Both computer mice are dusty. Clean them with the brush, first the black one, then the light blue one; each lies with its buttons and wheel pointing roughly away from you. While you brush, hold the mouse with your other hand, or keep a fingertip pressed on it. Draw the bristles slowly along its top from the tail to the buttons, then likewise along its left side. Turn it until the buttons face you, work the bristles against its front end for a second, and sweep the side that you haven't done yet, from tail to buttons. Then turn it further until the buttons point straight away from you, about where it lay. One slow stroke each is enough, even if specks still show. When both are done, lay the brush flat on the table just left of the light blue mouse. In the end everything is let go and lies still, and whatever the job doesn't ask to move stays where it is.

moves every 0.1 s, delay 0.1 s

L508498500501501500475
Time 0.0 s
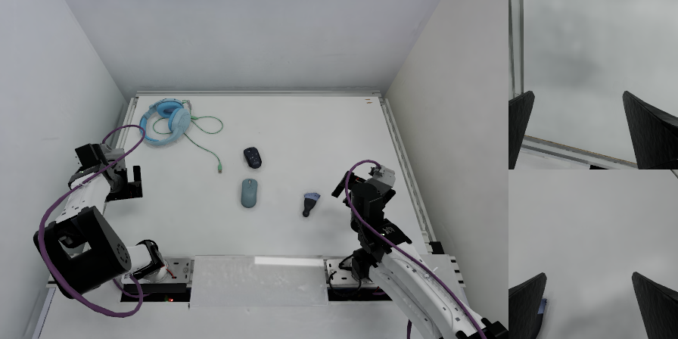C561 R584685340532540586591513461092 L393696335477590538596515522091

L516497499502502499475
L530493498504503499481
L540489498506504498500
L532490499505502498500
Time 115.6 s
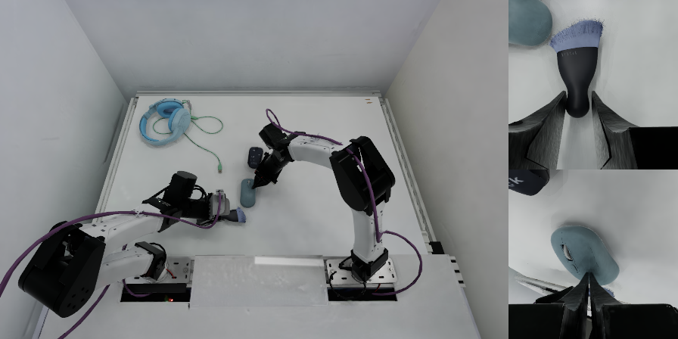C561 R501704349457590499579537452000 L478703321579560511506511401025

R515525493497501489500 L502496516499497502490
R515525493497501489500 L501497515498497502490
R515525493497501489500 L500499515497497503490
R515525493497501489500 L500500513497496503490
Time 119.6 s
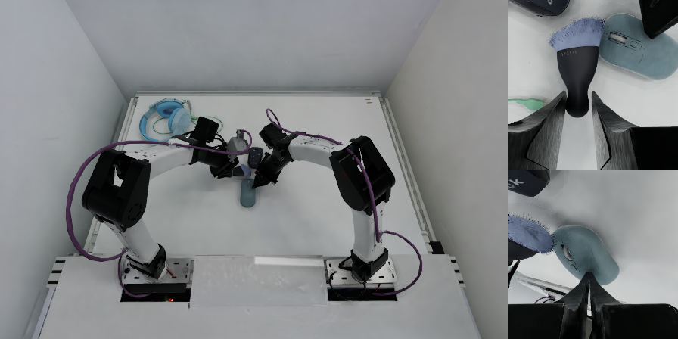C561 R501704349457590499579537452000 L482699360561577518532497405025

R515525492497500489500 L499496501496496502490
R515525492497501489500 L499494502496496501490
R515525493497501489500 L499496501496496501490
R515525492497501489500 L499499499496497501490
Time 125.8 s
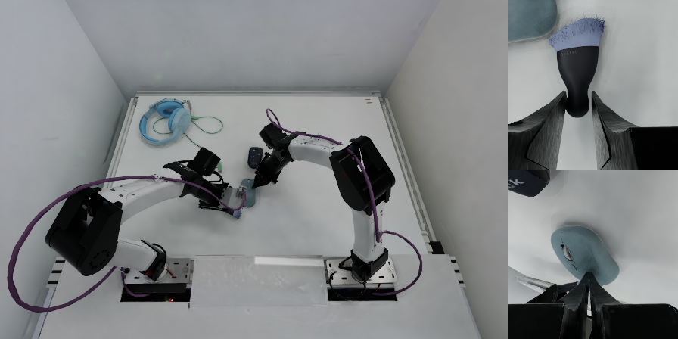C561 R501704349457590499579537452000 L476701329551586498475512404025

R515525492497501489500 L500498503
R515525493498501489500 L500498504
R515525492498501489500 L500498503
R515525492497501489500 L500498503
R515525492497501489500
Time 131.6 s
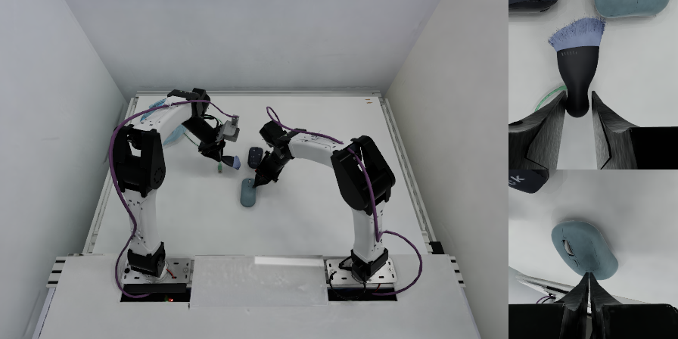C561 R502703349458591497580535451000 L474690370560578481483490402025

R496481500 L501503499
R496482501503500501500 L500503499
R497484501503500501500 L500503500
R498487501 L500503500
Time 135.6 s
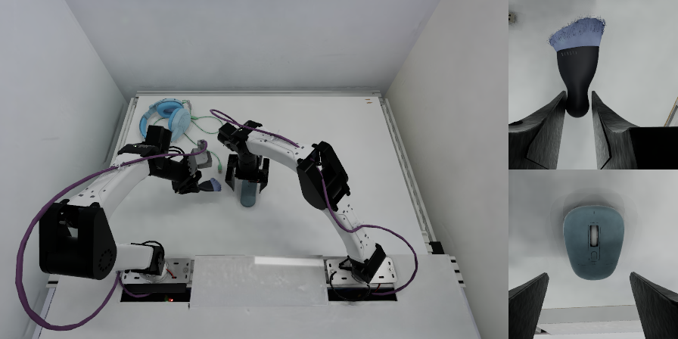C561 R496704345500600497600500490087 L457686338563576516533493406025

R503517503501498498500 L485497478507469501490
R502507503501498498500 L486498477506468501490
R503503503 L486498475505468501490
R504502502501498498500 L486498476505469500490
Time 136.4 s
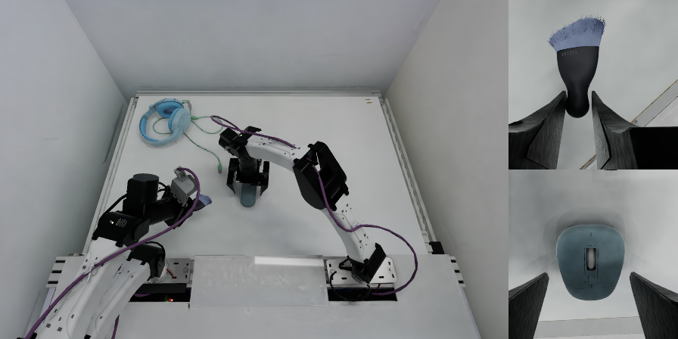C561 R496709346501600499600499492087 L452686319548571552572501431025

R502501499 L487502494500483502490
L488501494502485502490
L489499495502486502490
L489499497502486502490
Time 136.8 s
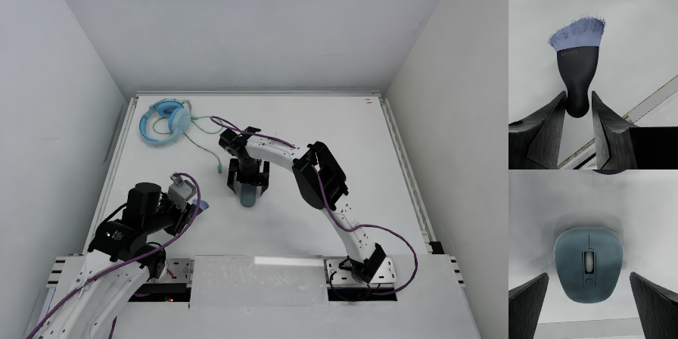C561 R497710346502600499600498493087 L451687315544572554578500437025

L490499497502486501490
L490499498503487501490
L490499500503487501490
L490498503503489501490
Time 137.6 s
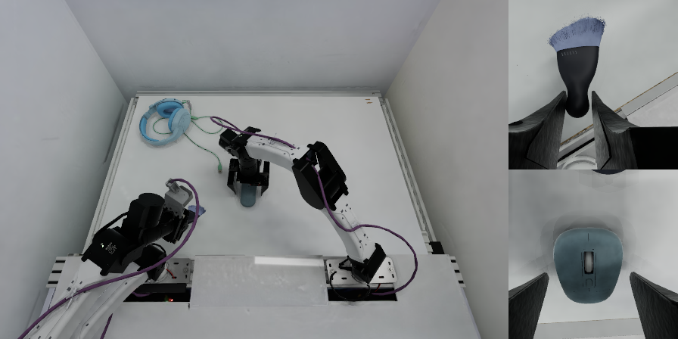C561 R497710346502600499600498493087 L449688310537573557584499446025

L495495509505495501490
L496495508504496501490
L498496507503497500490
L500496505503498500490
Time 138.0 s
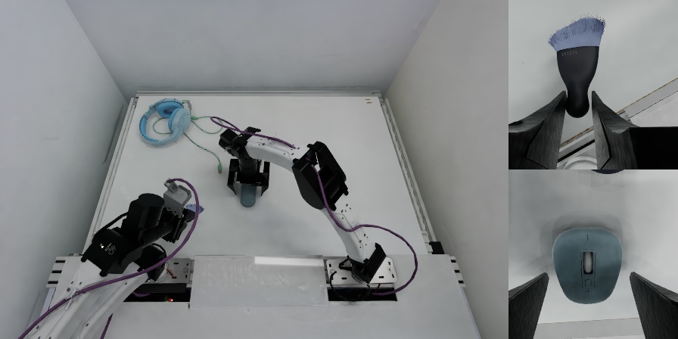C561 R497710346502600499600498493087 L448688311534572560586501449025

L501496505
L502496504
L502497503
L502498501
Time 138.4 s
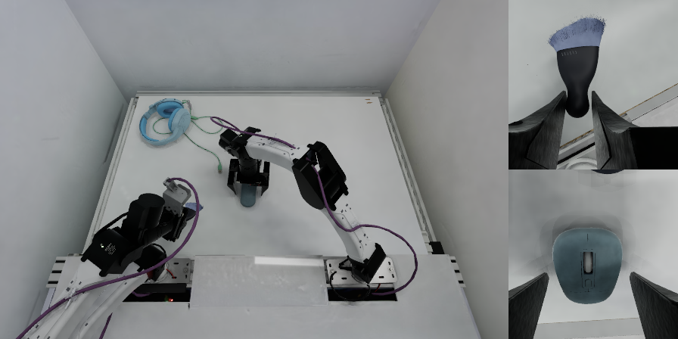C561 R497710346502600499600498493087 L448687312533571562587503450025

hold
hold
hold
hold
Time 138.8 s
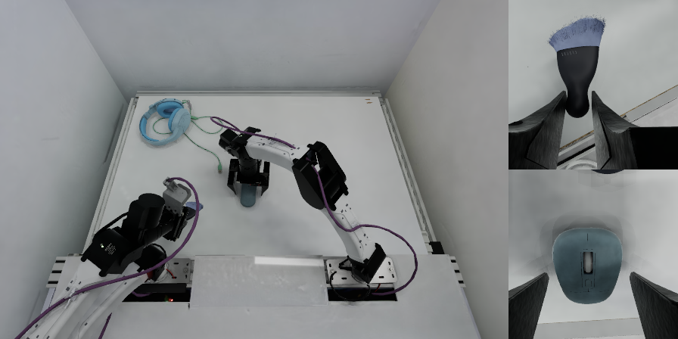C561 R497710346502600499600498493087 L448687313533571562587503451025

hold
R499499501500500500460
R499499501500500500460
R499499501500500500460
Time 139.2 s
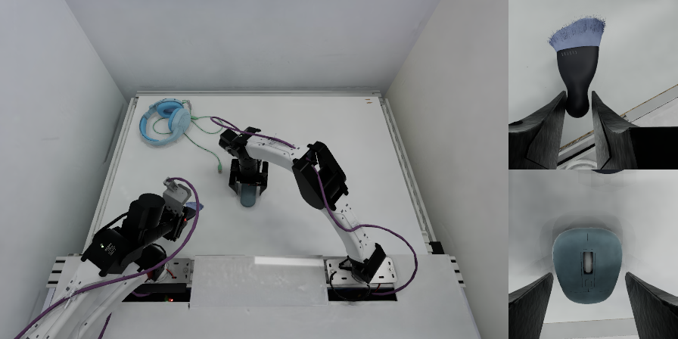C561 R497710346502600499600498493067 L448687313534571562587503450025

R499499501500500500460
R499499501500500500460
R499499501500500500460
R497494494
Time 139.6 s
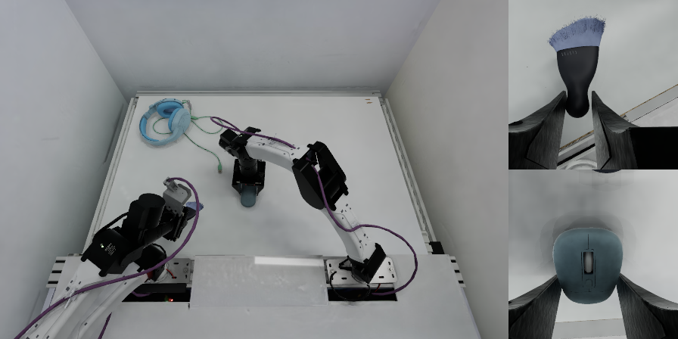C561 R497710346502600498600497493056 L448687313534571562587503450025

R496490487
R496490488501484501490
R497491490501469501490
R500491494501450501490
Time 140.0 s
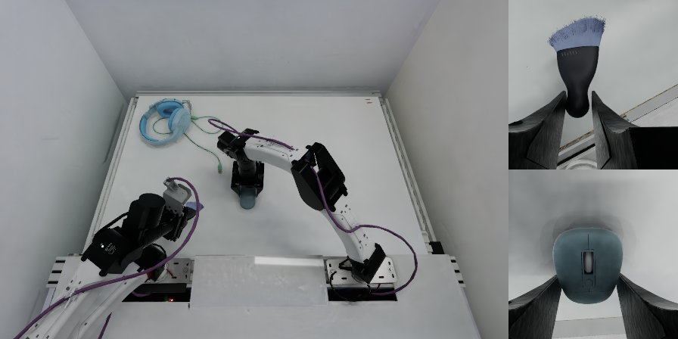C561 R496710343503600498600497498056 L448687313533571562587503450025

R501491499501438502490
R499492502501429502490
R500497502500424501490
R502502501499422499490
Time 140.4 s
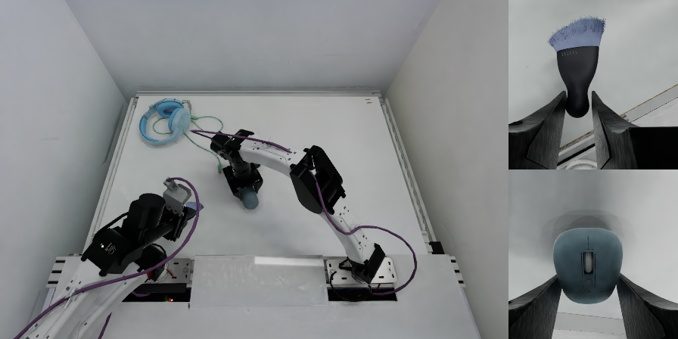C561 R496707342501600500591499541056 L448687313533571562587503450025

R503506501499421498490
R504509502499421498490
R503509502499420498490
R503509502499420498490
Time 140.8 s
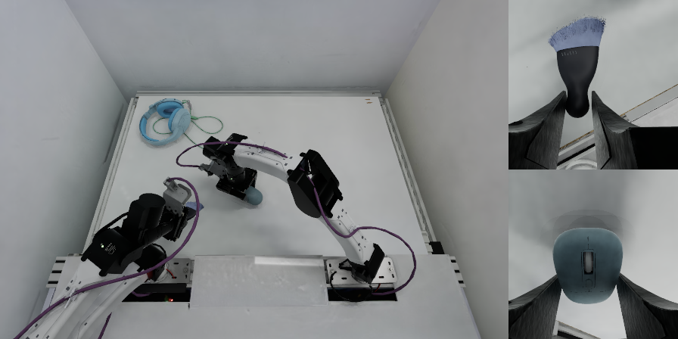C561 R496705342501600499534500594056 L448687313533571562587503450025

R501507502500420499490
R497501505500420502490
R493494507501420505490
R491492506500420506490
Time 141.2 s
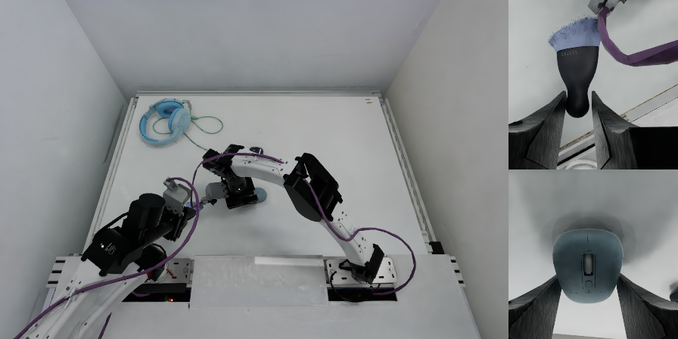C561 R500710341507600497463506593056 L448687313533571562587503450025

R490492506500420506490
R489492505500425506490
R488493505501430506490
R489496504501450506490
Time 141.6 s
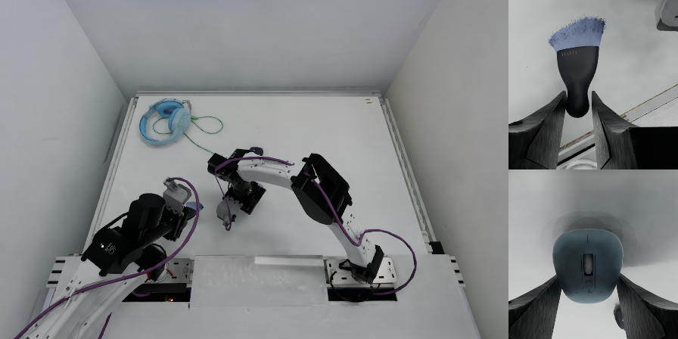C561 R500709342506600497412507546056 L448687313533571562587503450025

R490499503501468505490
R491500504501483504490
R494501503501491504490
R496500502501495503532
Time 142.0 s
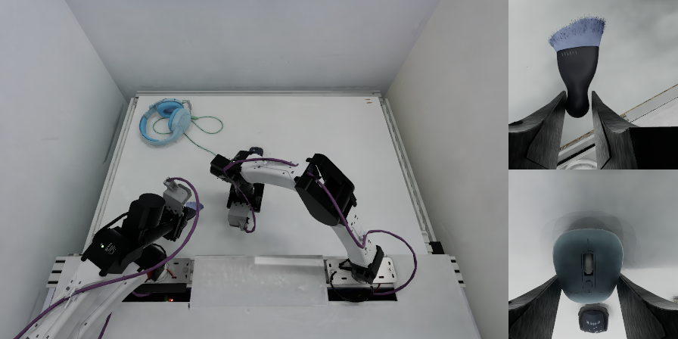C561 R498709342505600497401505516056 L448687313533571562587503450025

R498500501501497502532
R499500500500498502530
hold
hold
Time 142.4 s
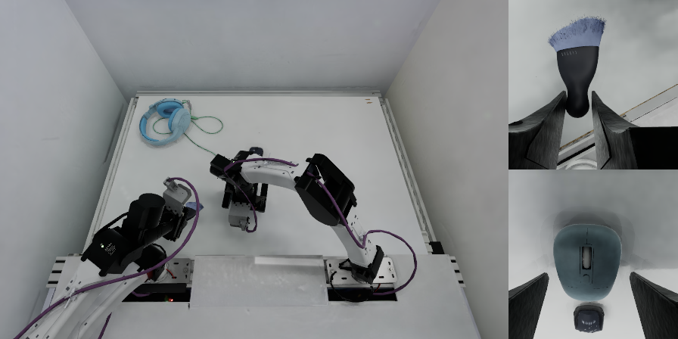C561 R497709343504600498401504513087 L448687313533571562587503450025

hold
R499498501
R498482501
R498467500
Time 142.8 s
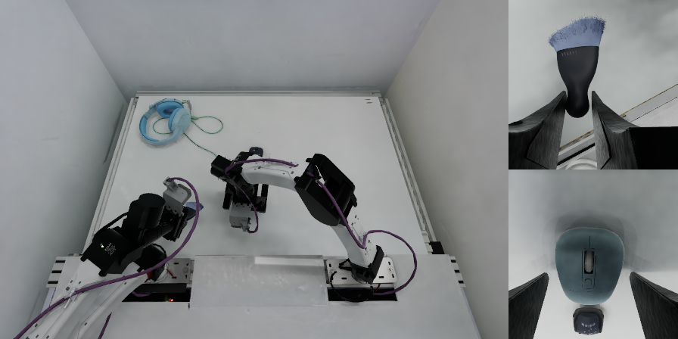C561 R497710343503600498401504512087 L448687313533571562587503450025

R498454500
R498445500
R500459499499517500500
R504477495498534498500
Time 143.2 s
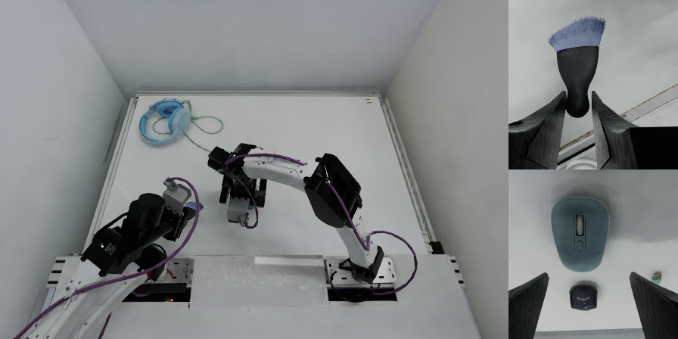C561 R495698344499600501401499512087 L448687313533571562587503450025

R507494494496555497500
R508503494495570497500
R507511493495579497500
R508517491494584496500
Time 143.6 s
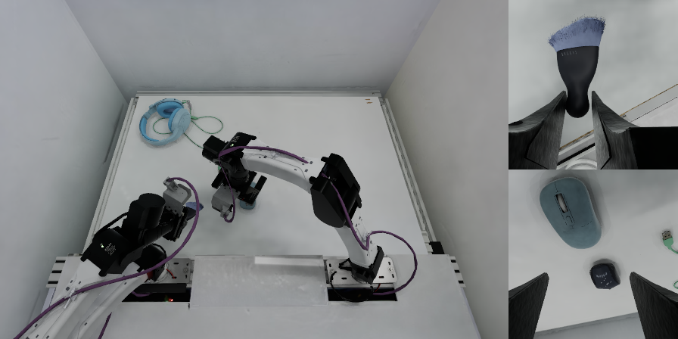C561 R494690346496600503415495553087 L448687313533571562587503450025

R508517491493587496500
R507514492494588496500
R506512493495589497500
R506512493495589497500
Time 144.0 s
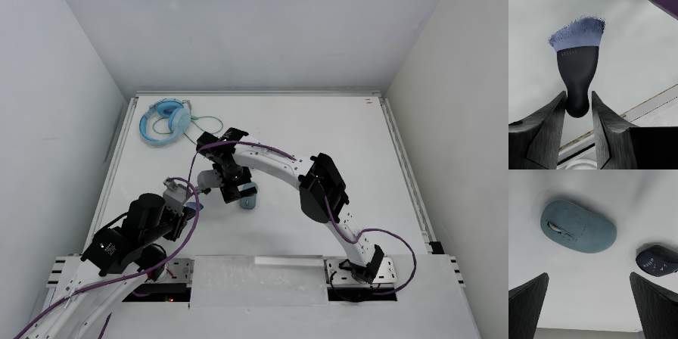C561 R495691344498600503465497594087 L448687313533571562587503450025

R505512492495589497500
R502512492495589497500
R500513493495588498500
R498513494495588498500
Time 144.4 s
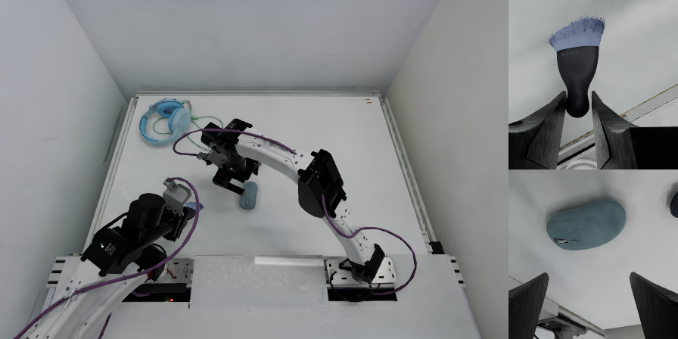C561 R497691343499600502551498586087 L448687313533571562587503450025

R497513495496582498500
R497512495496577498500
R495509496498555499500
R492502500500536501500
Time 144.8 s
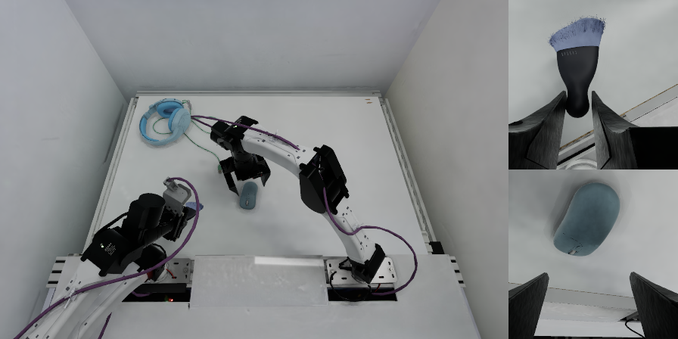C561 R499695342505600498595496530087 L448687313533571562587503450025

R490496502502520503500
R492495503502511503500
R494496502502507502500
R496497501501505501500
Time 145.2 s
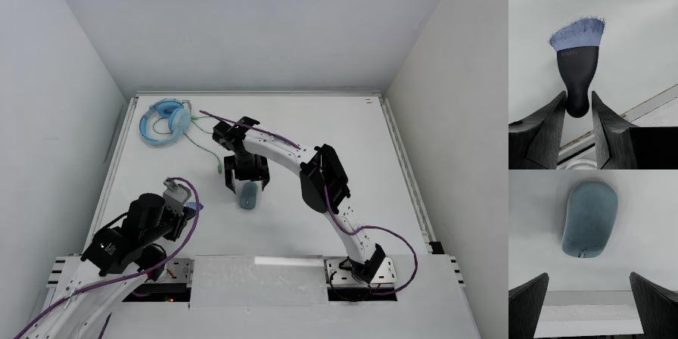C561 R497695341504600498599497510087 L448687313533571562587503450025

R497498501501503501500
R498499501
R499499501
hold
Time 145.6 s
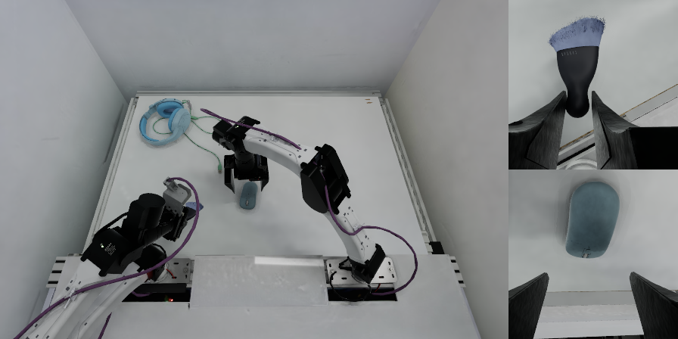C561 R496695342503600498600497506087 L448687313533571562587503450025

hold
hold
hold
hold
R502501501499506504460 L506502499501501499490
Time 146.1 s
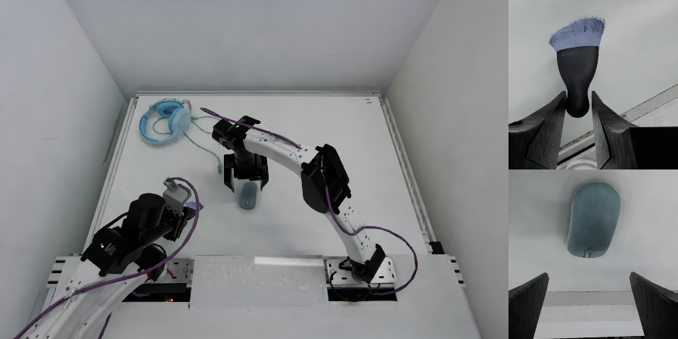C561 R496694342502600499600498506087 L448687313533571562587503450025

R503501503498512508460 L513503499501502498490
R502500504497517512460 L524506497503504496490
R499497509498521515460 L531509499504503495490
R495497510499521516460 L538513500505501494490
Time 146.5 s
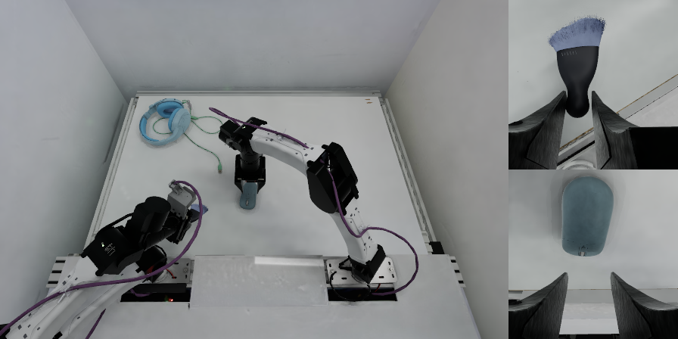C561 R499695341497600496600502496038 L453686311540570560582502443025

R493499508499520516470 L540519502505499494490
R491500507499517514491 L534518505505496494490
R491501508499516514500 L536515507506496492490
R490500508499516513500 L539511507507497490490
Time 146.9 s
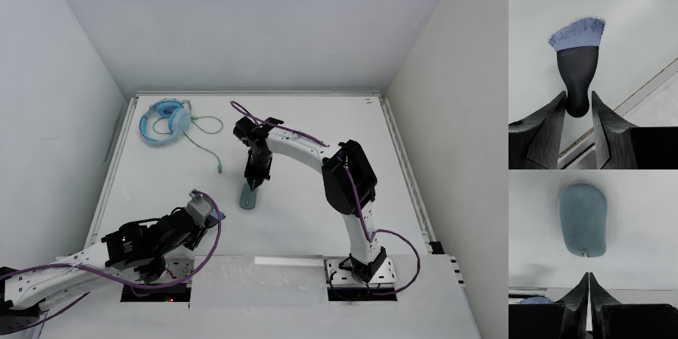C561 R500694343485599497596514478000 L465690308546568557577502436025

R492500508499515513500 L541511505507498490490
R493500509499517513500 L538518503507500490490
R493500509499517514500 L531520505506499490490
R493500509499515513500 L524519506506498490490
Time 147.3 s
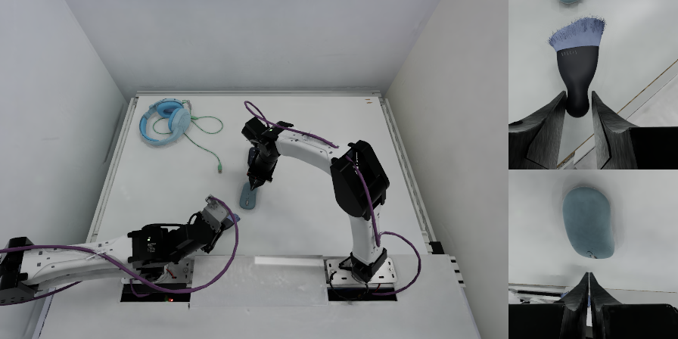C561 R500695343475597499590523463000 L476695307551563558574502433025

R492503509499514512500 L516517507504497492490
R491504510500512511500 L510515507503497493490
R492506508500510510500 L504515507502497495490
R493506508500509508500 L500515506501497497490
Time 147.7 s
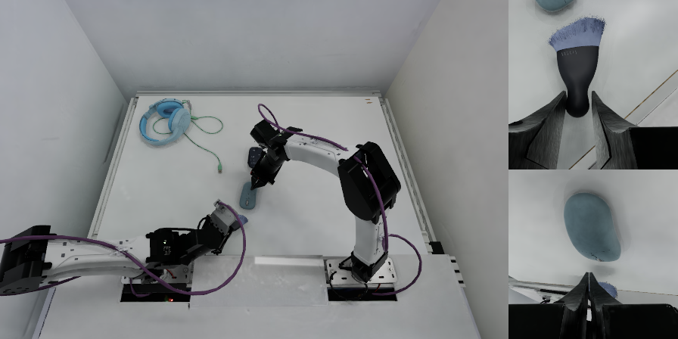C561 R501696344467594501582530452000 L482700308553560559574501433025

R493505508500506507500 L498513507500497500490
R492506507501504505500 L497511509499496503490
R493507506501502504500 L495510510497496505490
R495510504500501503500 L497507509496497506490
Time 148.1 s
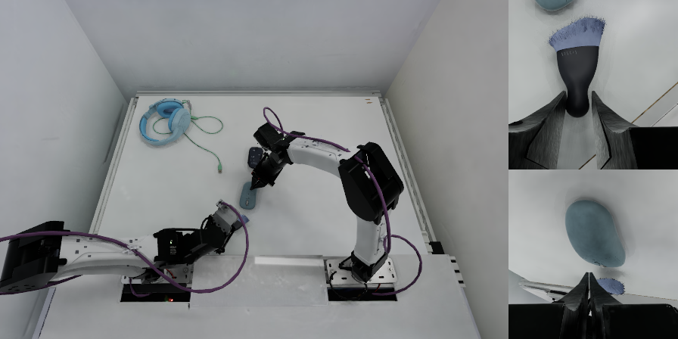C561 R500698345463593504578533447000 L482704309550562560576502435025

R496511503 L502502509496498504490
R496510502 L504498506498500502490
R497509502 L501500503
R497508502 L498501500
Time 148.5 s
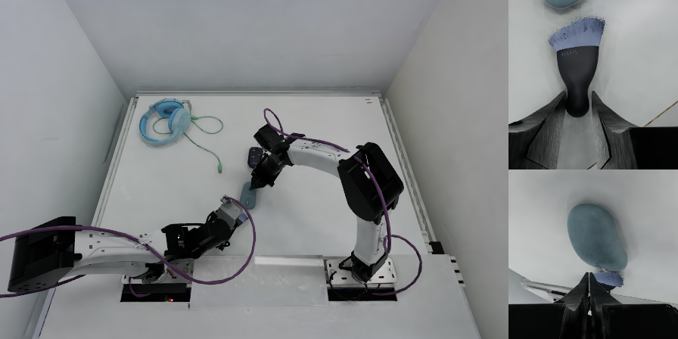C561 R499699345461592505577535447000 L482705312545567560578504437025

R498508502 L498501500
R498508501 L497501501
R498508501 L497501501
R498508501 L498501501
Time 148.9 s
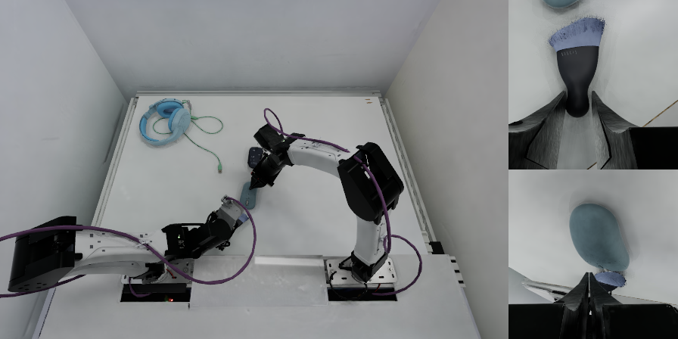C561 R499699346461592505577536447000 L482706312545567559577504437025

R499509500 L498500500
R500509500
R500507499
R501504499
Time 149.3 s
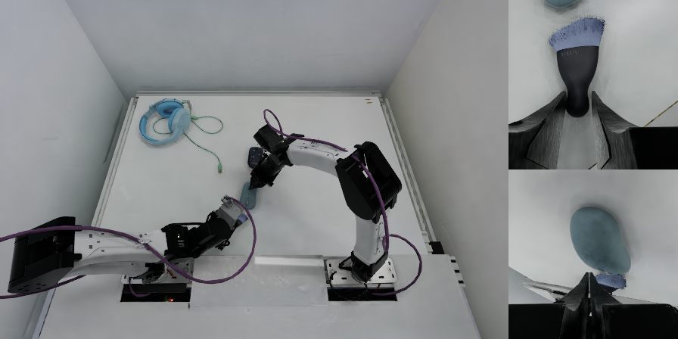C561 R499700346460592504577536447000 L482706312545567559577504436025

hold
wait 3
R502505500500502500500 L500501503499500501490
R503509501 L501500505498500502490
R503511501500504500500 L502500507497500502490
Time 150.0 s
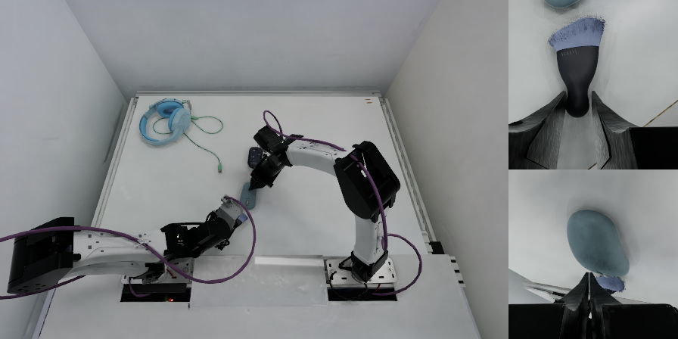C561 R499701346461592504577535446000 L481706312545568559577504437025

R501508503501503500500 L504498505
R501507504 L506497503
R501508503 L505497500
R503511502 L504498500
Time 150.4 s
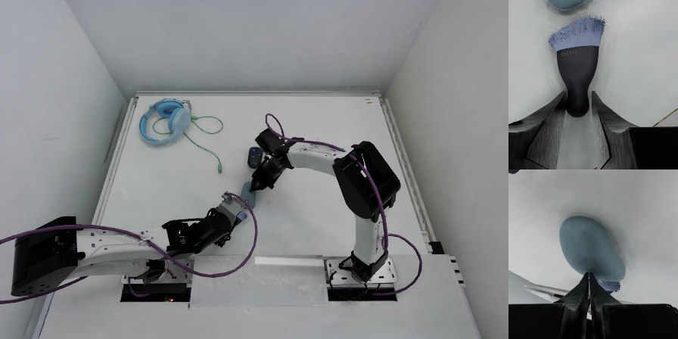C561 R499703346460591504575536444000 L481706313543570557577504437025

R505514501 L504497501
R506514500 L504497501
R506514500501501496500 L503497501
R507514500501501495500 L502498501
